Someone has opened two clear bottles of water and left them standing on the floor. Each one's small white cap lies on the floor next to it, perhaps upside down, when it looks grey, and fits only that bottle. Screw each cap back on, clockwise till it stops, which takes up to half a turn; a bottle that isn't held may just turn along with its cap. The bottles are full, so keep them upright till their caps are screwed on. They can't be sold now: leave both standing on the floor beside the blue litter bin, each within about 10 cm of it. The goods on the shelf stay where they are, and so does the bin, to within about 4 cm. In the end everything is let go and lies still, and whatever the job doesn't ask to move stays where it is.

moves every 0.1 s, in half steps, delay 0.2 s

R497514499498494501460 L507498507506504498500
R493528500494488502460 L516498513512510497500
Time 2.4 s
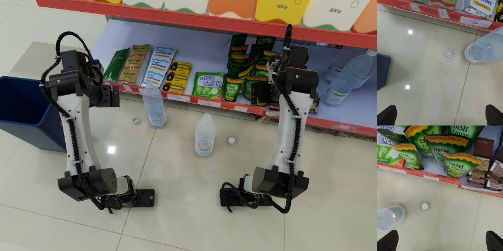C560 R562660367500588548600500501094 L424662367498589545600500504094

R482568502489468505474 L535492532532524493500
R474596505489450509494 L557478546550536488500
R468624509494436516500 L579462558570550487500
R463628517503426522500 L590446567583560488500
R461628524514424529500 L597440570589566489500
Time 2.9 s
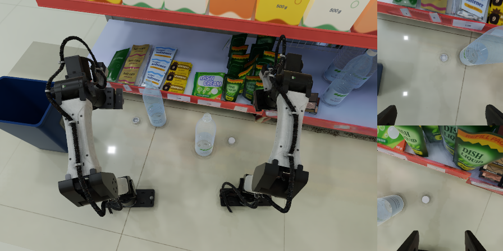C560 R560677366489593535598505518050 L429666370508583555600495493094

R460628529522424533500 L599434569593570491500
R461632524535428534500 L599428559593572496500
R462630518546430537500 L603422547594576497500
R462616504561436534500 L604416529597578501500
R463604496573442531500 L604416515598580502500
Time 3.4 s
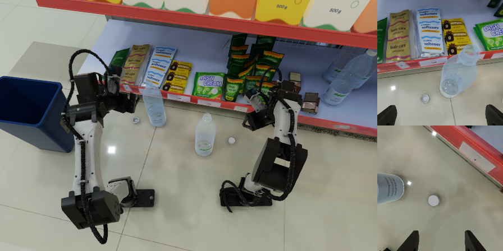C560 R555709365458587526580523555050 L445666379537554575590499456094

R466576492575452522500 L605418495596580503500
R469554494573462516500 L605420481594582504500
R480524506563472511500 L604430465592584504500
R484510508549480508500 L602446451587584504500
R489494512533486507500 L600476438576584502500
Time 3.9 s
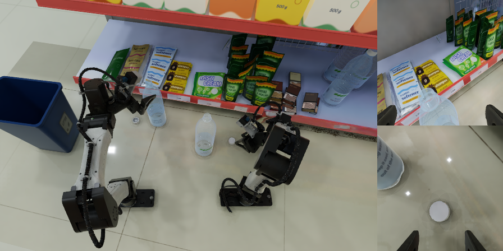C560 R550730359439570538561510579050 L462661381571519568563525427094

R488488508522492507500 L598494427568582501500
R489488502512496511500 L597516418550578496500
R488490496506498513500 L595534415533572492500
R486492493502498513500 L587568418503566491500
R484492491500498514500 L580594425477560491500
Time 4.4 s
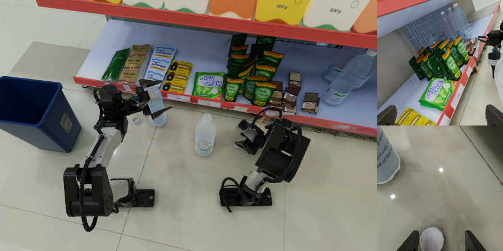C560 R550730361439565544556497583050 L481667371595501530526547416094

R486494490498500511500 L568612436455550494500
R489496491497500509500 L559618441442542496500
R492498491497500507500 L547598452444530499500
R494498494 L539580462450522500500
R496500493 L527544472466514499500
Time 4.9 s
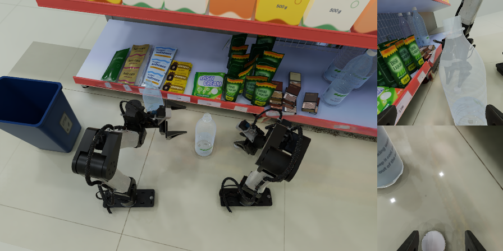C560 R549729361435561545556498583050 L496693359600502499499515401094

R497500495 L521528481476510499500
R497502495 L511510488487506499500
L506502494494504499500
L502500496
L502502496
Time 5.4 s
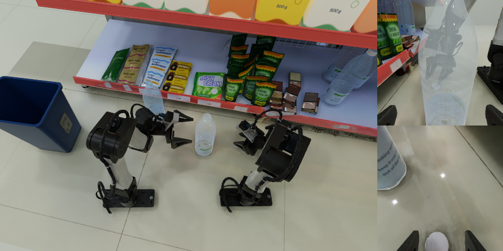C560 R548729360434561544556500583050 L500699356600501493493500400094

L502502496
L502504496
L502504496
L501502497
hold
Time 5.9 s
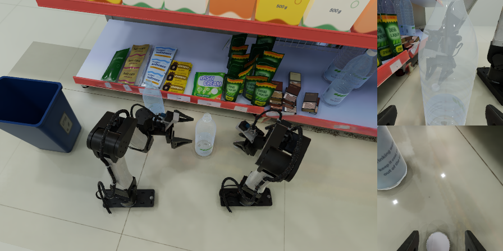C560 R548729360434561544556500583050 L500700356600501493493499400094

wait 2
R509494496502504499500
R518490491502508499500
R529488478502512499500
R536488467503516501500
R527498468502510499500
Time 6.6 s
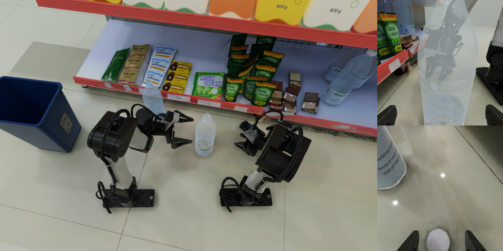C560 R551729359436561547559500581050 L500700356600501492492498400094

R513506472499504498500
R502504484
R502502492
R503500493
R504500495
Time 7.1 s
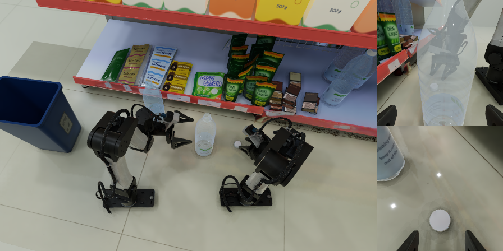C560 R554729355439561550564501577050 L500700356600501492492498400094

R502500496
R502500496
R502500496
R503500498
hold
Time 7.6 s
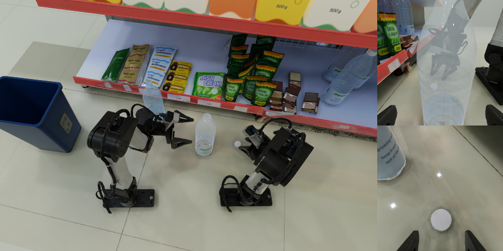C560 R554729355438561550563501577050 L500700356600501492492498400094

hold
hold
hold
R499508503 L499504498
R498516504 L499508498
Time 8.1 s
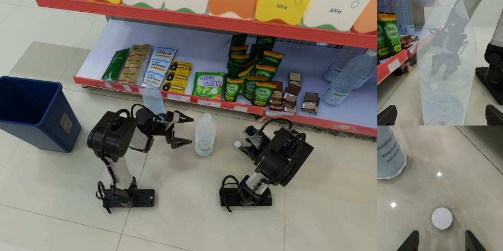C560 R554729354439562550563501578050 L500700356600501492492498400094

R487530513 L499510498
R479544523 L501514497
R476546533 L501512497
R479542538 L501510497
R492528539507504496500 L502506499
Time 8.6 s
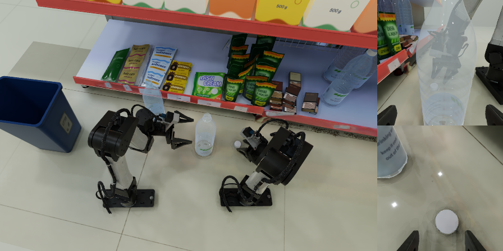C560 R550734354437562547562503578050 L500701355600501492492498400094

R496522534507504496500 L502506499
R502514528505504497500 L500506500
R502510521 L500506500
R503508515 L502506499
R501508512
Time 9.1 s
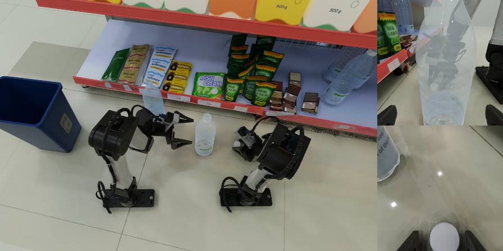C560 R549737358439562549563501577050 L500701355600501492492498400094

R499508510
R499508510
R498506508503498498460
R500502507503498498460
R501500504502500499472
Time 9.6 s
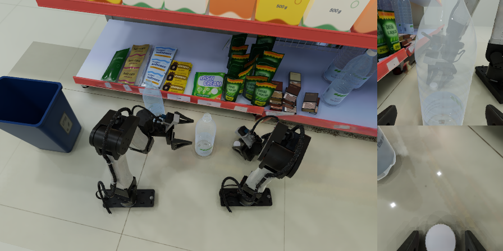C560 R549738359439562549563501577029 L500701355600501492492498400094

R501500502502500499473
R500500500500500500473
R499500498500500500473
hold
hold
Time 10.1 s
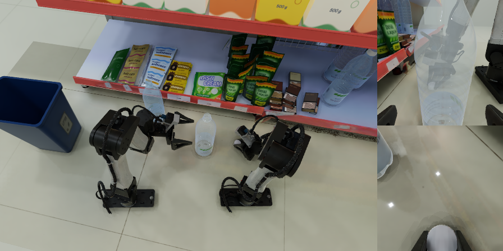C560 R549738359440562550563499577029 L500701355600501492492498400094

R499494498
R502490499
R504470495
R506450494
R509418492
R510396493500496500490
R492374496496492505490
R469362494491486508490
R446352488488482511490
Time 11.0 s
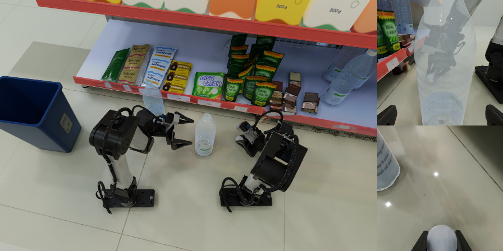C560 R551724361441562551562495578029 L500701355600501492492498400094

R432346481487478509490
R431346472487482509490
R432348463488486508490
R436350454489486505490
R434350448492486503490
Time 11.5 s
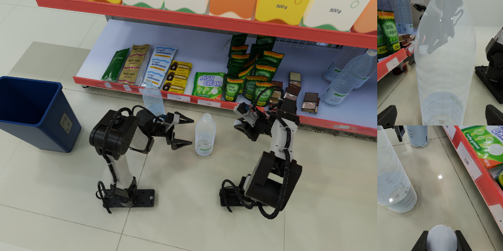C560 R541694363434561543550493586029 L500701355600501492492498400094

R435356442494486502490
R435362438495486503490
R432392442488482503490
R433416451483478504490
R447456463478482503490
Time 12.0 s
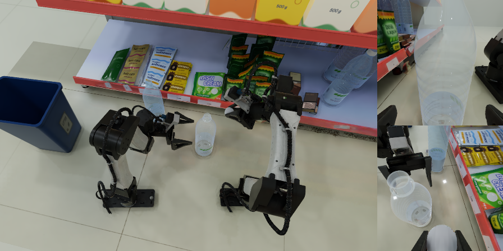C560 R528666358428560536537489592029 L500701355600501492492498400094

R466484477477488501490
R484496484481496501490
R496492486490500499490
R501486487
R499484488
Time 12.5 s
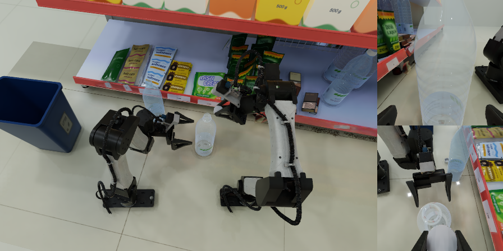C560 R520662355425562522528499596029 L500701355600501492492498400094

R501484490
R501484490
R501488490
R500492493
R501496494
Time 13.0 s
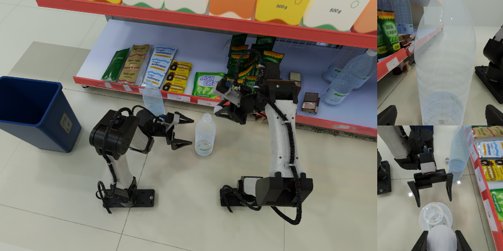C560 R520661354425562522528500596029 L500701355600501492492498400094

R501496497
hold
hold
hold
R492498498503496501490 L505500497
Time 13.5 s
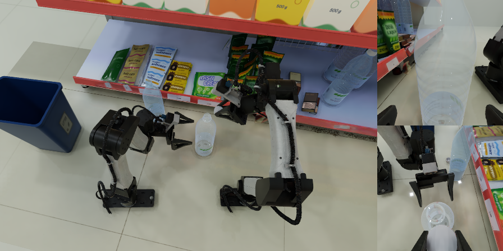C560 R520661353425562522528500596029 L500701355600501492492498400094

R484500498503490501490 L513500494
R468506499503480501490 L531500492
R456512503503472501490 L544498494
R457522507501468502490 L552498499
R463528513501470502490 L555498507500492500500
R476524514504480502490 L550496517502490499500
R483518511505486504490 L548494518502492499500
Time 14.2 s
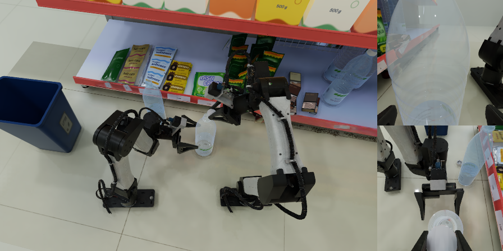C560 R513663352423563509513502599029 L508702351599501489489497401094

R489512509505492504490 L536492514
R491514511505494504490 L526492514
R492514510502494503490 L514492514
R492512510502494503490 L512494514
R492512510502496503490 L509494513
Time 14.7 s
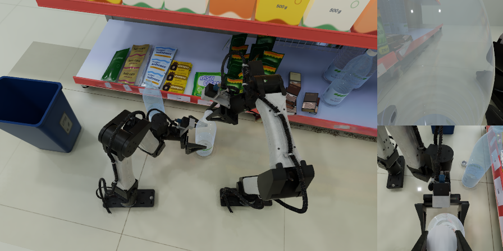C560 R512664352423563506510502600029 L514702351600501491491498400094

R492512510502496503490 L507494514
R492518510 L507494514
R494520509 L507494514
R494522506 L505494511
R497526502 L503498508
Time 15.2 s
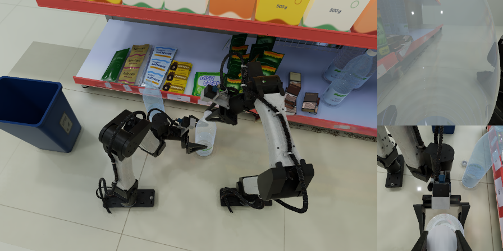C560 R511666353423563507508499600029 L515702352600501491491499400094

R497522499 L501500504498500501460
R499516498 L499498503498500501460
R502518496 L500498500500500500460
R502516496 L499498498500502500460
R502516496 L501498497500502500460
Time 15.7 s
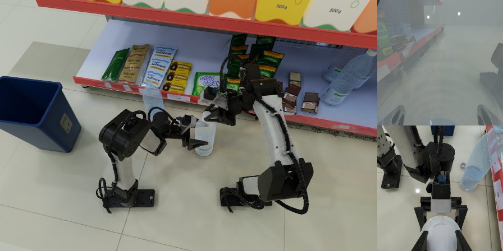C560 R510668354421561507508498600029 L515702353600501493493498400076

R502518496493500497490
R502518496493500497490
R504518495493500497490
R502516496493500497490
R502516496493500497490
R502516496493500497490
R502516496493500497490
R502516496493500497490
R502516496493500497490
R502516496493500497490
R502516496493500497490
R502516496493500497490
R502520496493504497508 L500498500500498500490
R502522499493508497500 L500498500500494500490
R502522499493518497500 L500498500500486500490
R502522499489526498500 L500498500500480500490
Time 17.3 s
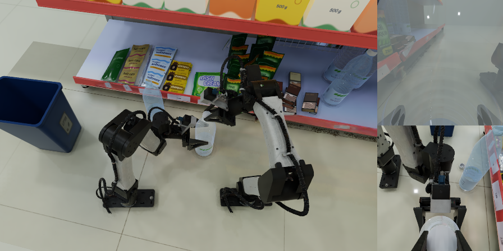C560 R510668354421560509508495600029 L515702353600501493493498400076

R503522501488538496500 L498498501500468500490
R503522501487546494500 L499500503499458498490
R501520502485554496500 L498500501499454498490
R503518501484560498500 L498498501499452498490
R502516503483562499500 L499500503497450499490
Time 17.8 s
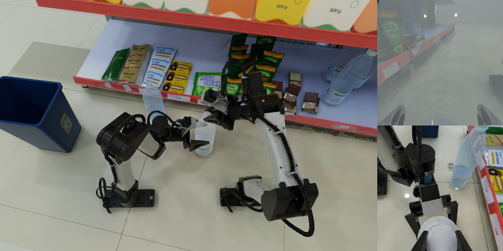C560 R511669354424559527528493596029 L515702353600502509509499400076

R503514505485564503500 L499500506499450498490
R503514505483564504500 L497500507499448498490
R501514504487562506500 L496500508499448498490
R501514504486562507500 L494500506499450498490
R501512504488562508500 L493500507499450498490
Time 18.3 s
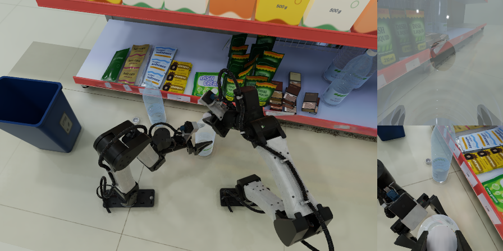C560 R511670353440561552561493579029 L515702354592502539539500408076

R501510504488562508500 L490502507499450498490
R502510503491562508500 L490502507499450498490
R504510502493562507500 L491502504499452498490
R505510504493562507500 L491502504500454500490
R506510506493564507500 L491502504500454500490
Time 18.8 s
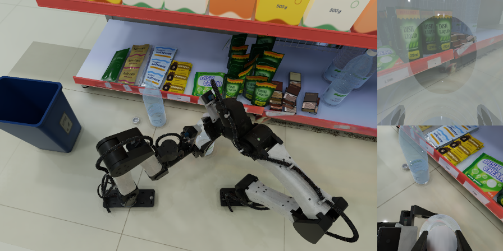C560 R511669353461560569584494553029 L515701355576502565565500424076

R510510508493568507500 L494502506500454500490
R516510509494572506500 L497502507500454500490
R519510507496572508500 L497502507501454502490
R521506503497572507500 L499502506501454502490
R522504500497570507500 L501502504501454502490
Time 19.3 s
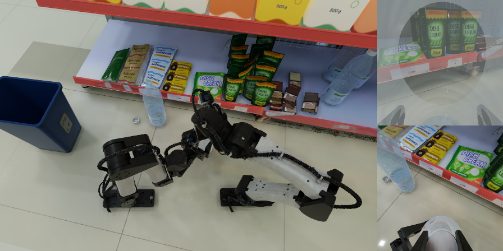C560 R509670354485561578597495522030 L513701355553502585585499447076

R519502499499570506500 L502502506501456502490
R518500498500568507500 L501500504502456503490
R514498493501558509500 L501500504502464503490
R511500491502540511500 L503500501501478504490
R508500490502526511500 L504502499501490504490
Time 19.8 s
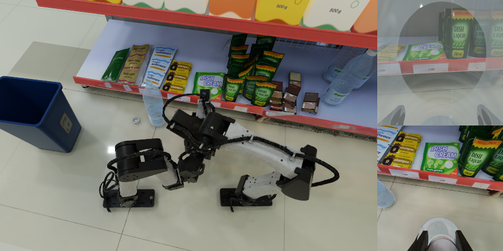C560 R511670355517561577599492485030 L512701356526501596596499474076

R504498492502514511500 L507502500
R500498493500508507500 L507500500
R498500494498506504500 L507500500
R498500494 L506500501
R497500495 L506500501
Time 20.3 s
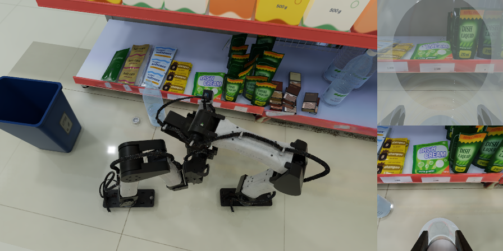C560 R512670355521561576597497475029 L512701356522502598598500478076

R498498497 L506500501
R498498497 L506500501
R498498497 L506500501
L506500501
L506500501
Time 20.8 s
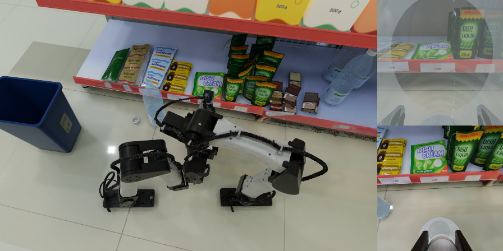C560 R512670354523561576596498473029 L512701356521502598598500479076

L506500501
L507500503
L507500503
L507500503
L507500503
R498498501501498502537 L507500503
R498498501501498502537 L508500502
R504494507504500499520 L506500501
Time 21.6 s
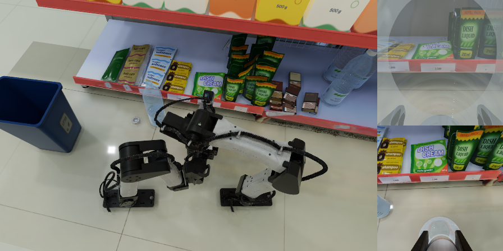C560 R511671353521564574597498474045 L512701356520502598598500480076

R510488515509504499500
R510488515511504498500
R509488513509504499500
R508488512509504499500
R509490511508504497500
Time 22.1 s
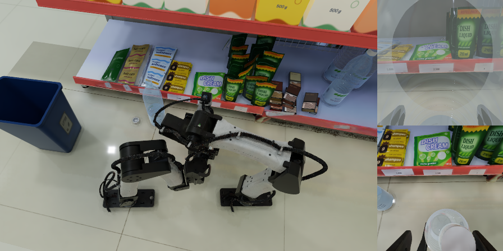C560 R510672352519565574597498476065 L513701356522502598598503478076

R507488507506502498500
R508486504
R509470503
R511454505
R517422508503502505500 L500486500502500489490
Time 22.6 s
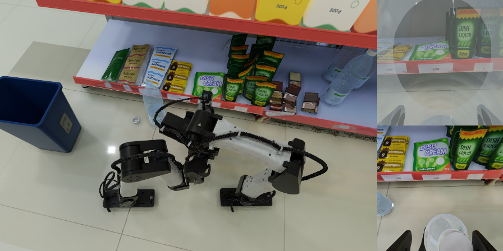C560 R510670354521562576597498475065 L513701356522502597597503478076

R524408508503502505500 L502472499504500481490
R532418515512510518500 L503438501507500467490
R535440520519516528500 L504406499509498453490
R537466519520518530500 L503382501510498450490
R531468518523518535500 L500360500511498445490
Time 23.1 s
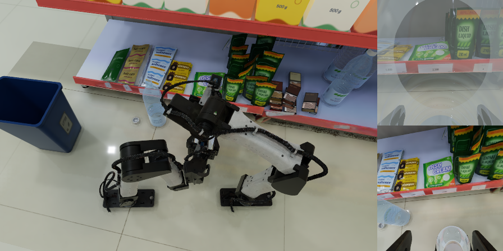C560 R513652358516558580594514471065 L513701356523501597597502477076

R519480514520514530500 L492350503511496445490
R509488513516512523500 L481340503511490445490
R499498510510508515500 L461350509511480447490
R494504506505504511500 L442364514510474450490
R495506503503502508500 L417386524508466454490
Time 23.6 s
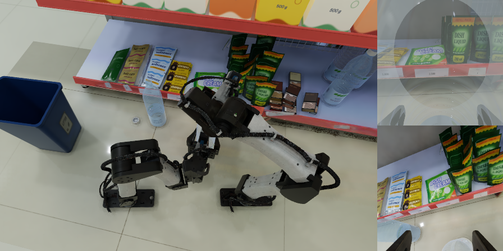C560 R519647360515550585588532466065 L514695355526501596596499474076

R497506502502502506500 L392402529507456457490
R497506499502502506500 L361414533507448460490
R497506499 L342420533508444461490
R497506499 L334422532509440460490
L331422528512436461490
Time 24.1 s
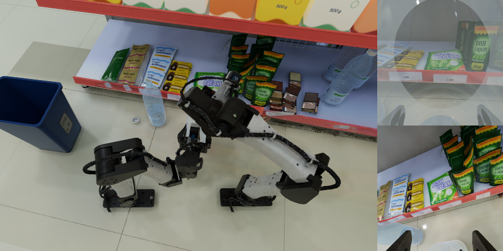C560 R518647361515549586587534465065 L499693360512502599599500488076

L335428523515434461490
L336434518514432464490
L336438513517428467490
L335436512517426467490
L335438509521426469490
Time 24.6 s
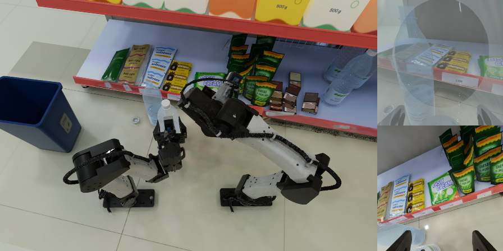C560 R518648361515549586586536465065 L471693367479501598598500521076

L336438506522426471490
L340440506526428473490
L345436505529432476490
L350430509533436478490
L357424513537444480490
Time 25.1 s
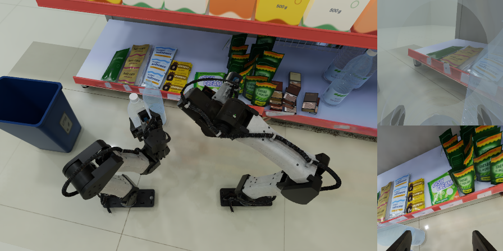C560 R518648361515549586586536465065 L440692373441501581581499559076

L367416524542454484490
L377402536549464487490
L386382545558478493490
L391364549564490498490
L407352545565500504490
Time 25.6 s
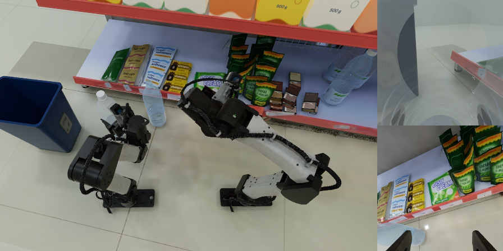C560 R518648361515549586586536465065 L410694376418503558558501582076

L422342542567508511490
L447342535568512515490
L461344531567514518490
L477350523567510518490
L484350516570506518490
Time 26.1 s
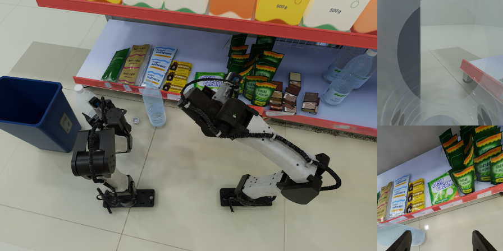C560 R518648361515549586586536465065 L394695383420503560560499580076

L491362511566500516490
L491374508562496517490
L489388505555492514490
L485400503550490514490
L484420498541488511490
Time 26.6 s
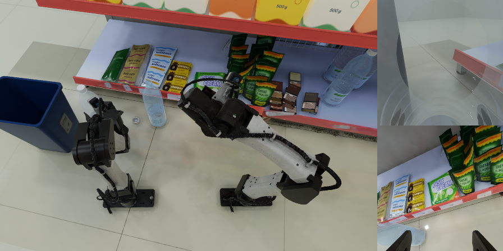C560 R518648361515549586586536465065 L394702387425507566566501575076

L486444497531488511490
L487462494522488507490
L487478492513490506490
L489494491505490504490
L489510488497490502490
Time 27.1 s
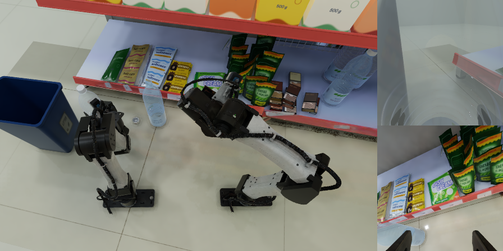C560 R518648361515549586586536465065 L393702387425502566566500575076

L491508489496490501490
L491508489496490501490
L491508489494490499490
L491508489494490499490
L492508488494490499490
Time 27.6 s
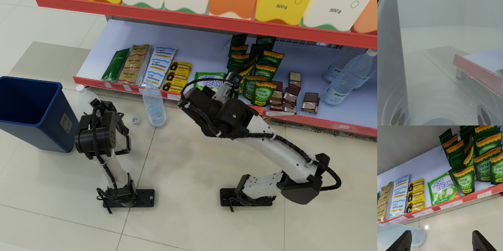C560 R518648361515549586586536465065 L393702387424500565565499576076

L492508488494490499490
L492508488496492501490
L491508489496492501490
L492508491496492501490
L493508490496492501490
L493508490496494501490
L494508492494494502490
L496508493494496502490
L496508493494496502490
L496508493494496502490
L497508495494496502490
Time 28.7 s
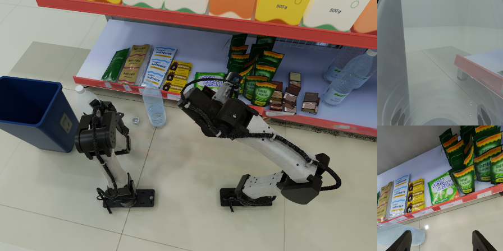C560 R518648361515549586586536465065 L393702387424500564564498576076

L497508495494496502490
L497508495494498502490
L498508497
L498508497
L498506497
